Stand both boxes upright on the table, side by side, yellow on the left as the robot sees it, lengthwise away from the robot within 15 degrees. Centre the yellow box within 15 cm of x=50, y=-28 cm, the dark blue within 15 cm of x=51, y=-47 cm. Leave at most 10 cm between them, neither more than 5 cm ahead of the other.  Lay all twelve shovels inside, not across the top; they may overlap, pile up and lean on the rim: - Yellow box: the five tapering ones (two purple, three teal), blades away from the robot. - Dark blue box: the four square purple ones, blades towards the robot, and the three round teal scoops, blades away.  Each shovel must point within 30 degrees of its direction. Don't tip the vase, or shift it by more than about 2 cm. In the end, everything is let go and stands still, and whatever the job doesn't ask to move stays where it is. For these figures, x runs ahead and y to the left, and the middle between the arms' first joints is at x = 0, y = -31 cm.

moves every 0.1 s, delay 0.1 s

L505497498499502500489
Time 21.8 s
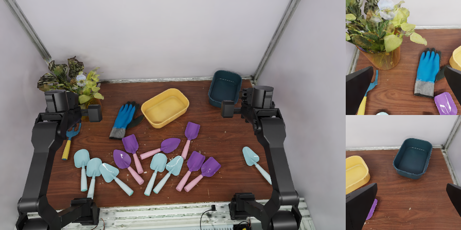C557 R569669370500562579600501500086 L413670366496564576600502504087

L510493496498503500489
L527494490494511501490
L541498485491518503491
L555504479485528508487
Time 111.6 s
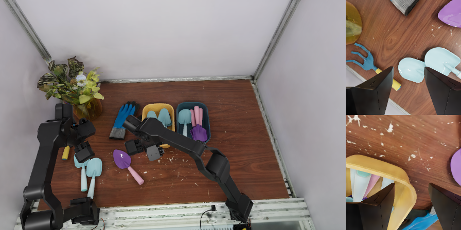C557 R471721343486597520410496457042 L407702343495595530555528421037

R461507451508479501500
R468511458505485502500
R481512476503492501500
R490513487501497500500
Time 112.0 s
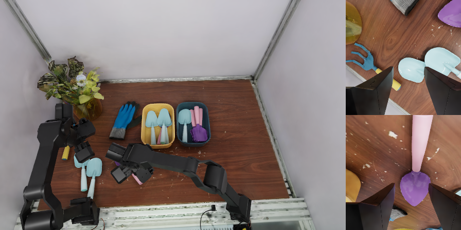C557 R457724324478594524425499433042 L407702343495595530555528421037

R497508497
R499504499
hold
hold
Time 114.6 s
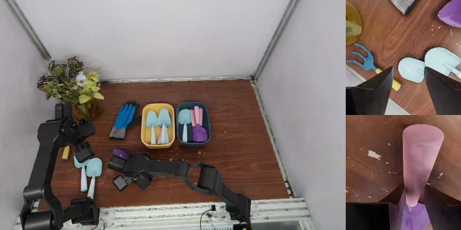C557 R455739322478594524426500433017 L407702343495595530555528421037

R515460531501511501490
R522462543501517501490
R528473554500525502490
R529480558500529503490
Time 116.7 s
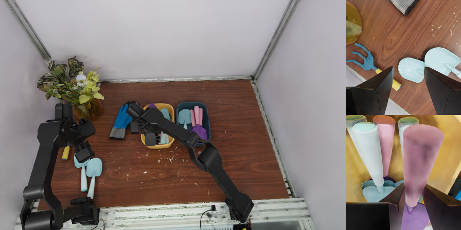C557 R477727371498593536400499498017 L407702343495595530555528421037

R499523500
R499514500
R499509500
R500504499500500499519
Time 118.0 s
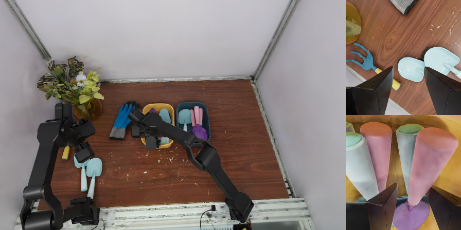C557 R477735370499594535400500498035 L407701342495596529556527421037

R513458496 L502498462495480493500
R531452492499503501500 L503504450491468490500
R546450488498505502500 L503507445488460489500
R559460484498507503500 L504515443487456490507
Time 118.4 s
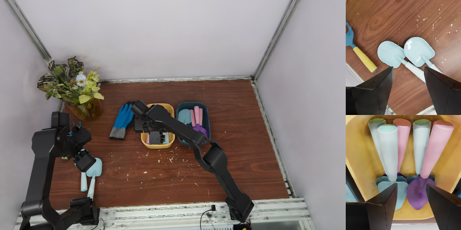C557 R486718369499594534400499501035 L408700327496598520581514443037

R565469483498509504500 L504520443487457492507
R569479482497511505500 L504533449489464495500
R570482481497511506500 L503543454491471497500
R572488480497512505500 L502546470495484499500
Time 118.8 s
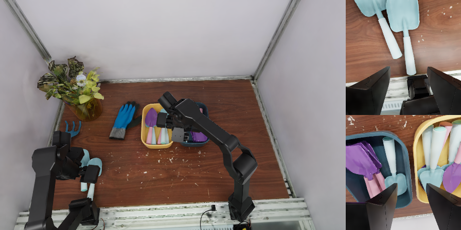C557 R512705363498595531401493515035 L410710305499600502600501493044

R572491481498513505500 L501544483497492499500
R573495481499513504500 L500531494
R573496481499512504500 L500520498
R572498481500511502500 L500509500
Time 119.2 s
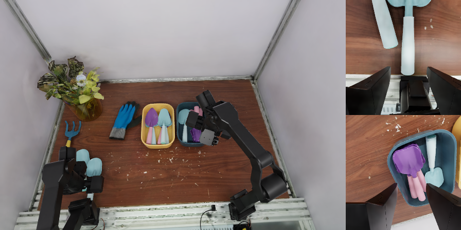C557 R541700356497596529406487533035 L411725298500600498600500505044

R571499481501511501500 L500503499
R561502483501508499500
R554503486500507497500
R534505491500503498500
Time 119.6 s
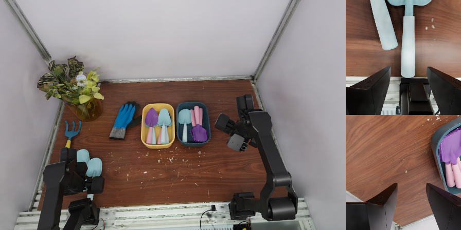C557 R569700350500595530412486545035 L411726298500600498600500504044

R520506495500502499500
R507505498
R503502500
hold
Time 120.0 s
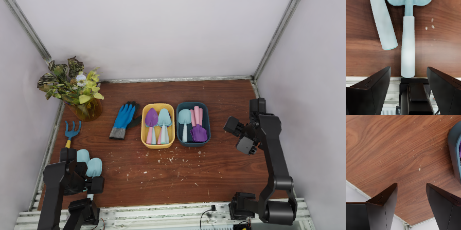C557 R576702348502595530413487548035 L411726298500600498600500504044

hold
L501506501
L502512501
L502522502
L502529501
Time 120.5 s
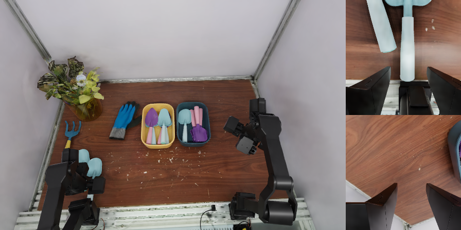C557 R576702348502595530413487548035 L411729299500600498600500504044

L501529500
L500523500500499500500
L500515500
L500509500
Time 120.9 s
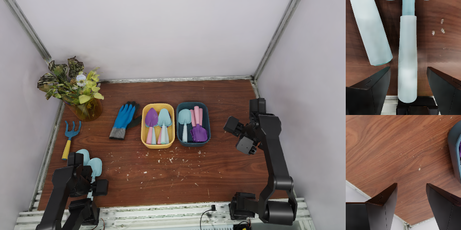C557 R576702348502595530413487548035 L411739299500600499600500504044

L500504500500500500460
L500502500500500500460
L500501500500500500471
L500501499499500500482
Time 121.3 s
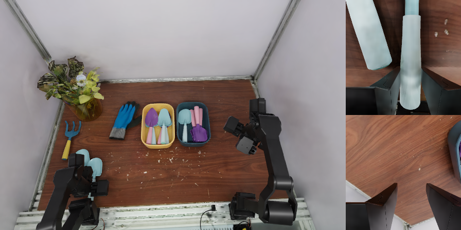C557 R576702348502595530413487548035 L411741299500600499600501505020

L500501499499500500482
L500501499500500500482
hold
hold
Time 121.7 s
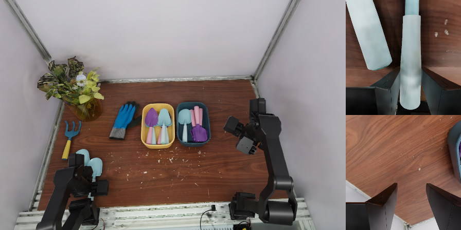C557 R576702348502595530413487548035 L411741299500600499600501505020

hold
hold
L502495500
L503488500
L511477507
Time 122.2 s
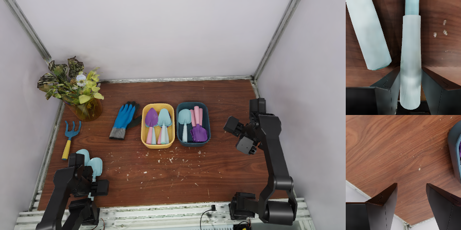C557 R576702348502595530413487548035 L412740299499600499600501505019

L519471511501500499490
L535470521503499497490
L546473526503499496490
L557477531503500494490
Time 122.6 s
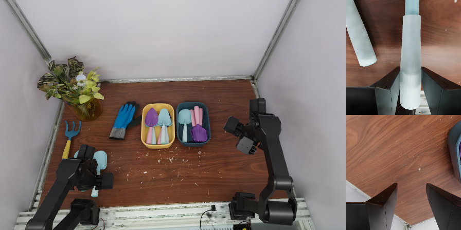C557 R576702348502595530413487548035 L421729305501600500600499505019

L561481534503500493490
L564485536503500491490
L564487537503500491490
L565489537503501490490
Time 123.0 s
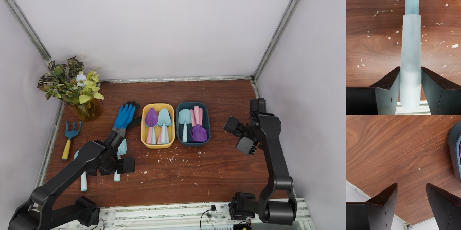C557 R576702348502595530413487548035 L445723320510599505599490505019

L565490537502501490490
L565492537502501490490
L565493537502501490490
L565494537502501490490
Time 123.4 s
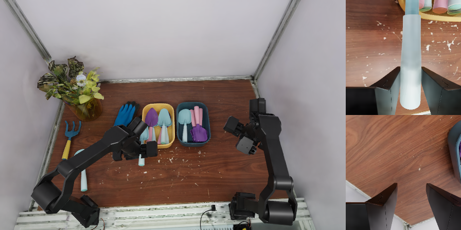C557 R576702348502595530413487548035 L470720335523597508597477503019

L565494538502501490490
L564495538501502491490
L564495537501502491490
L561496535501502492490
